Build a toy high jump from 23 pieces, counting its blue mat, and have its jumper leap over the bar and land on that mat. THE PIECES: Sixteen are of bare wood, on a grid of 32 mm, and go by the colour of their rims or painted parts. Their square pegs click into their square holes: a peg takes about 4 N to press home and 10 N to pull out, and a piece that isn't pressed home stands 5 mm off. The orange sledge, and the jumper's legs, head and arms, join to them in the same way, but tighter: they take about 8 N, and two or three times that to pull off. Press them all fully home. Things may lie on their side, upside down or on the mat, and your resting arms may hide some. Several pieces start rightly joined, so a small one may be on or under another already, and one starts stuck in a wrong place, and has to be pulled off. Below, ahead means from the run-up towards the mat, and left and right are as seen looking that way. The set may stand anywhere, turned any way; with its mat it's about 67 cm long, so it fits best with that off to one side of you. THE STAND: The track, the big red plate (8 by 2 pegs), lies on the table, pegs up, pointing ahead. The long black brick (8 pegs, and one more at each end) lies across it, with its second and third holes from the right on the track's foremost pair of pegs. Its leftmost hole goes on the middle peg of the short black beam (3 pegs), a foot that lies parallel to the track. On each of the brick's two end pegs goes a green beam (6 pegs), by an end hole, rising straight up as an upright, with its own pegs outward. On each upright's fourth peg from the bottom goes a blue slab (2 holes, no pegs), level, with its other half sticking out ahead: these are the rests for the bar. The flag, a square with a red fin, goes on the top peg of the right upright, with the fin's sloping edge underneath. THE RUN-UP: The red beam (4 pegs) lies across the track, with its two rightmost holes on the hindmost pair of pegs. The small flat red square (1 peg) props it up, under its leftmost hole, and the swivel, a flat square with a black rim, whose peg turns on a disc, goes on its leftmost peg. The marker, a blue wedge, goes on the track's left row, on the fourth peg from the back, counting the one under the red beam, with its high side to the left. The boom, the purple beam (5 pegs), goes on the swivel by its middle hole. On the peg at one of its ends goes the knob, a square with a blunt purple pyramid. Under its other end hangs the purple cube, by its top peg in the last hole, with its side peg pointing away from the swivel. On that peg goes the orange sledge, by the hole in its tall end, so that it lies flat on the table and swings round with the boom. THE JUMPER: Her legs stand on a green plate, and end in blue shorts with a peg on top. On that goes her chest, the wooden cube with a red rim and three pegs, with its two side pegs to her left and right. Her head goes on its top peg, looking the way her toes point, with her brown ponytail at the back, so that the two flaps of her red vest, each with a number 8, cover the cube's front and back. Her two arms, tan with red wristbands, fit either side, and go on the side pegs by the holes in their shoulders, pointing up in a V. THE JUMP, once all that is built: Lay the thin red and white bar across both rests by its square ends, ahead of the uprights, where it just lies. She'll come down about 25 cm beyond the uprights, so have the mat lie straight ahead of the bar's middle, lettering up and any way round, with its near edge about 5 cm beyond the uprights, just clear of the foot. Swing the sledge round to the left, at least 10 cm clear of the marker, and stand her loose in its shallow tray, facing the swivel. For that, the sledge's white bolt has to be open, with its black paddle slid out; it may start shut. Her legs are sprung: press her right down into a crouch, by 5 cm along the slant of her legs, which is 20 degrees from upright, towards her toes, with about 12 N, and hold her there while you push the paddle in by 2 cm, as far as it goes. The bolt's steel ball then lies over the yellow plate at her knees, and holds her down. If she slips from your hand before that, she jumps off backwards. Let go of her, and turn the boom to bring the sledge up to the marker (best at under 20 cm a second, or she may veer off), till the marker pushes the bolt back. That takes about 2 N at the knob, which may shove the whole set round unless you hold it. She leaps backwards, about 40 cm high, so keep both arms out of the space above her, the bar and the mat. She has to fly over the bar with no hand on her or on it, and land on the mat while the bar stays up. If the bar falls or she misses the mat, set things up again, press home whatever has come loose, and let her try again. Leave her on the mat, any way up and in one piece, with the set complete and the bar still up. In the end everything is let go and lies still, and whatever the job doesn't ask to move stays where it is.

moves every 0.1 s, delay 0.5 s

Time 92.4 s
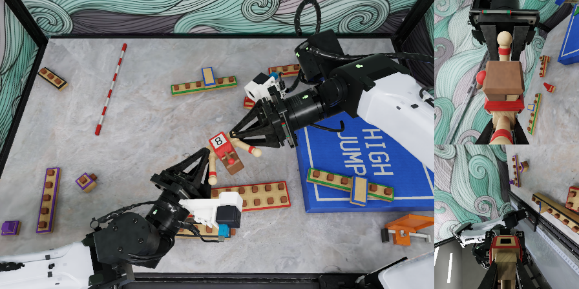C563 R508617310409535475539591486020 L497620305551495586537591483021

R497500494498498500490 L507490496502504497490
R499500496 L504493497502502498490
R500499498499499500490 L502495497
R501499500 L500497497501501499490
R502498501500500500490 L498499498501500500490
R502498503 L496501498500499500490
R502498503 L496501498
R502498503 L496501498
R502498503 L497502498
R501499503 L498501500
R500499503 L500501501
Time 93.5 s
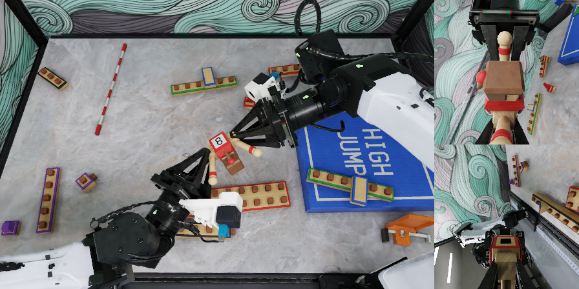C563 R508617310409535475539591486020 L497620305551495586537591483021

R500499503
R500500503
R500500503
R500500503
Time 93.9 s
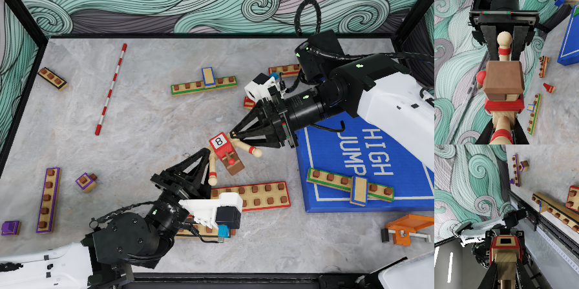C563 R508617310410535475539591486020 L498620305552495585537591483021

R500500503
R500500503
R499500502
hold
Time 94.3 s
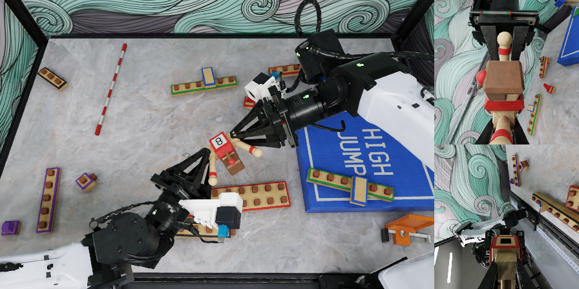C563 R508617310410535475539591486020 L498620305552495585537591483021

hold
hold
R500500500500501500522
R500500500500501500522
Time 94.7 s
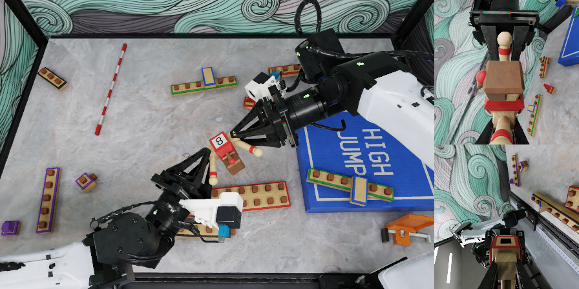C563 R508617310410535475539591486020 L498620305551494586537591484021

R500500500500501500517
L501500498
L502499498
L502499498
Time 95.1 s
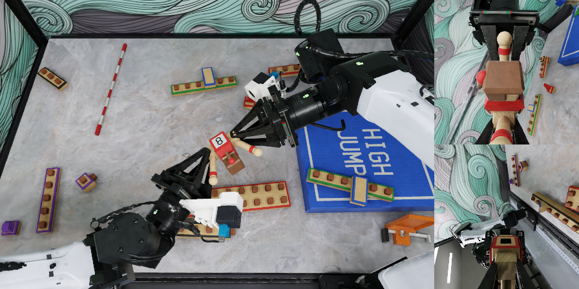C563 R508617310410535475539591486023 L498620305551494586537591484021

R504500499 L502499498
R508498500 L501499498
R516495502 L501498499
R523491504
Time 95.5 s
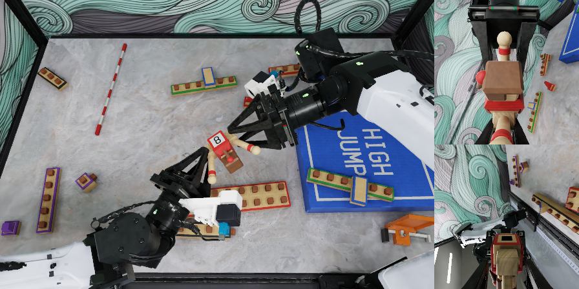C563 R508616311410535476539591486041 L497620306549495587537591484021

R530486510501501500500 L498501506500500500490
R534488514500502499500 L496503512499499500490
R526495508 L496503512
R525495508497503499500 L493508521496497500490
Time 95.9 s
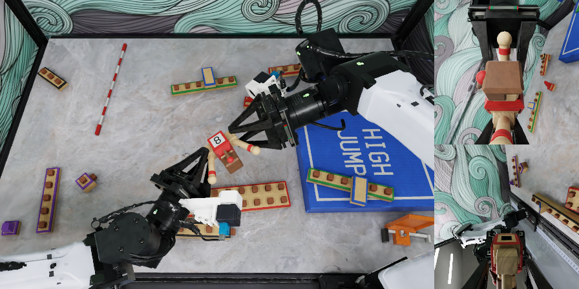C563 R509617311409535476539591485041 L497620306549495587537591484021

R525494509497505499500 L490512529494497500490
R525492513498507499500 L489514533493496500490
R522494513498506499500 L487515533492496499490
R515497509498504499500 L488515532492498499490
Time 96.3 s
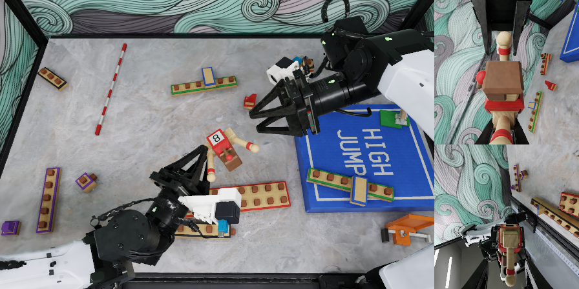C563 R518612317408535481538591486041 L496620307549495587537591484021

R511498507498503499500 L484516535491497498490
R507500505 L490512525493499498490
R505501503 L489512523493499497490
R503502502 L486514524492498497490
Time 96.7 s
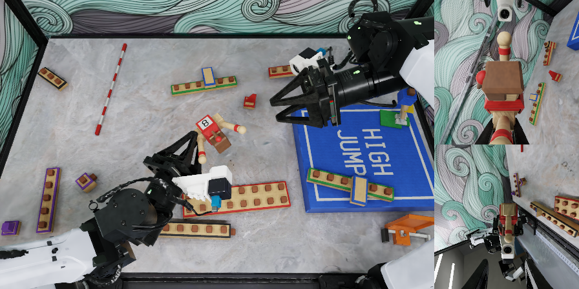C563 R526609321407535488537591483041 L491623317543500590537591483021

R501503501 L478516531491496497490
R501504501 L484512523493497497490
R501503502 L484513520492498496490
R501503501 L481514521492498495490
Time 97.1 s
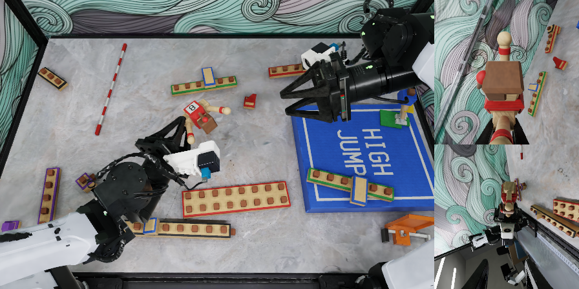C563 R529607322407535492536591481041 L485628326538506592539590478021

R501502501 L473516527491496495490
L480513521493497496490
L481513517492497495490
L479513517492497494490
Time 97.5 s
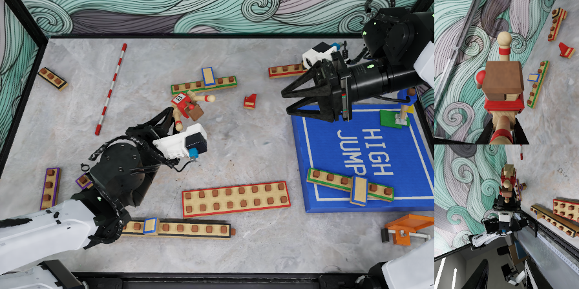C563 R530607323407535491536591481041 L478632335533513594542587474021

L469516522491495493490
L476514517492496494490
L477515514492497494490
L476514513492497493490
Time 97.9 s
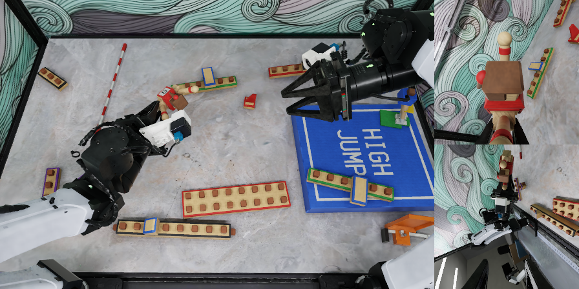C563 R530608323407535491536591480041 L470636341528519594546584470021

L467516517491495491490
L475513513492496493490
L476514510492497492490
L474514509492497491490
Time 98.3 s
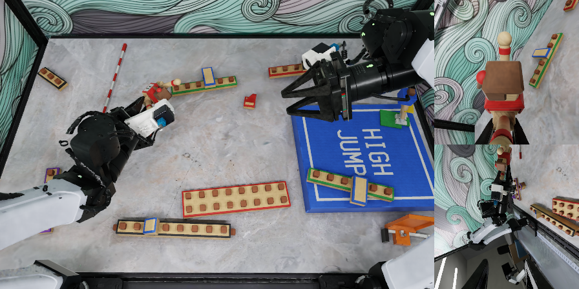C563 R530608323407536491537591480041 L460640347522525594552579467021

L465517511491495490490
L473514509493495492490
L475514506493496491490
L473514504493496490490
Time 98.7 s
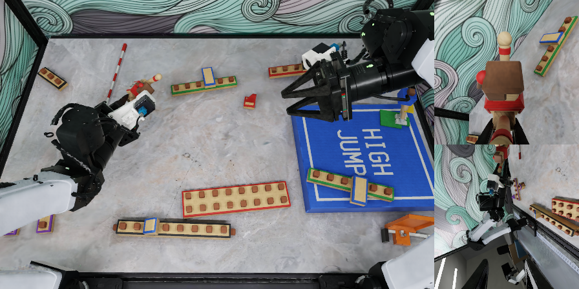C563 R530608323407536491537591480041 L450644351518531594559573465021

L464516505492494488490
L471513504493495491490
L474514502494496490490
L472514500494496488490
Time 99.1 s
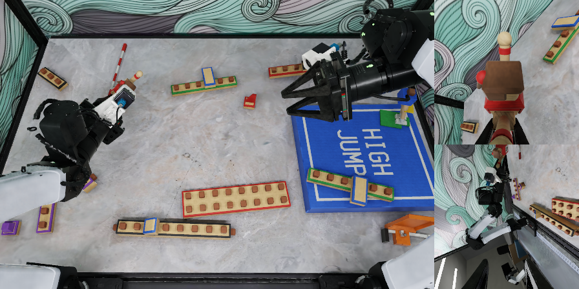C563 R530608323407536491537591480041 L439648354513536592566566465021

L463517499493494487490
L472513500494495489490
L476512498494496489490
L474512496494496487490
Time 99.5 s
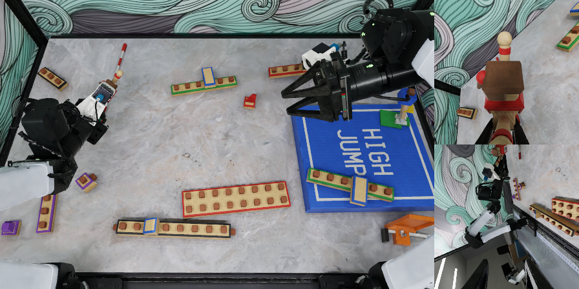C563 R530608323407536491537591480041 L428651355510541591574558466021

L467515494494494486490
L460517490494492484490
L463517488494492483490
L467515488495493483490
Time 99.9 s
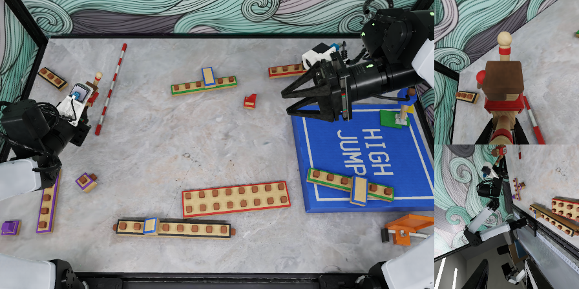C563 R530608323407536491537591480041 L417655355506545589582548470021

L468513487496493483490
L468514486496493482490
L471514485496494483490
L472514483497494482490
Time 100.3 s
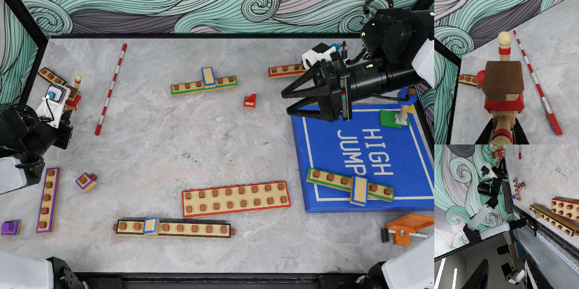C563 R530608323407536491537591480041 L404658352504548587590537476021

L474514482498494482490
L478513483499495484490
L484516486499496486490
L490517490500498488490
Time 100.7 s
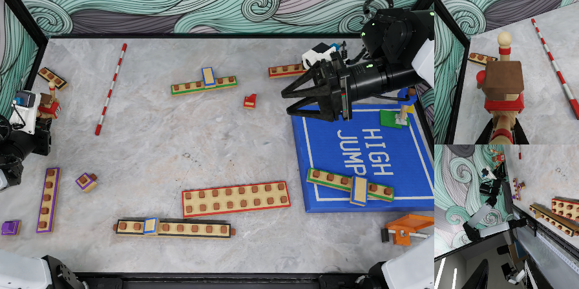C563 R530608323407536491537591480041 L391661348501551586596522486021

L494516493500499490490
L496515497501500493490
L499511500502501496490
L500511502502502498490
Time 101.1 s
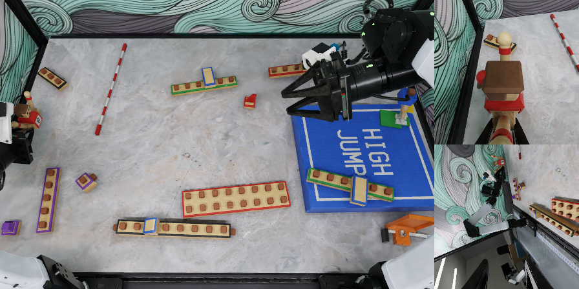C563 R530608323407536491537591480041 L381665342499553585600508496021

L500509501
L500509500
L500510500
L501510500
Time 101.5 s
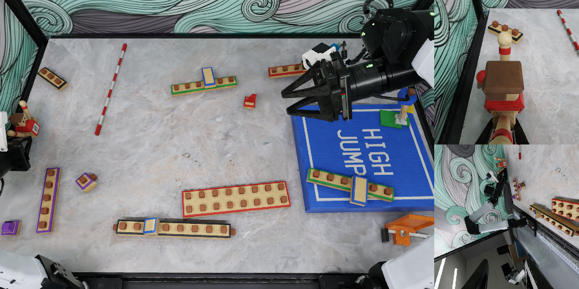C563 R530608323407536491537591480041 L378670339501554584600500499021

L502510499
L502508498
L502506498
L503506497
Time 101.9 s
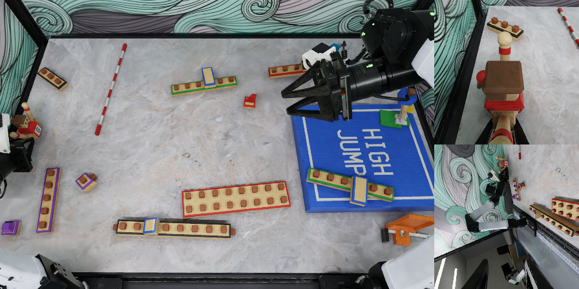C563 R530608323407536491537591480041 L378672340502554584600499498021

L503506497
L503506497
L504506497
L504506497
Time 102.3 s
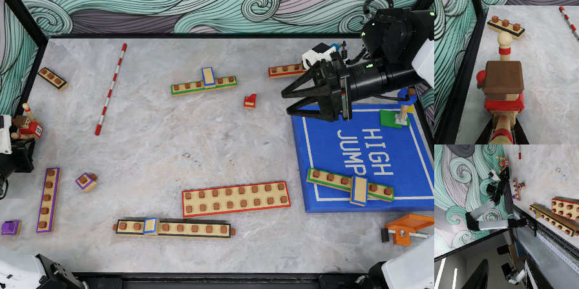C563 R530608323407536491537591480041 L378674340502553585600500498021

L503504497
L502503498
L501502499
hold
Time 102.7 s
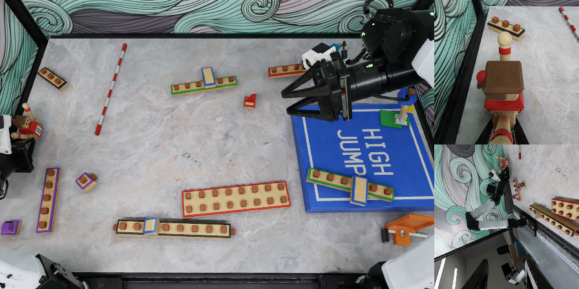C563 R530608323407536491537591480041 L377674341502553585600499498021

hold
hold
R500496502502500500510 L501500500500500500522
R501491505504500501510 L501500500500500500522
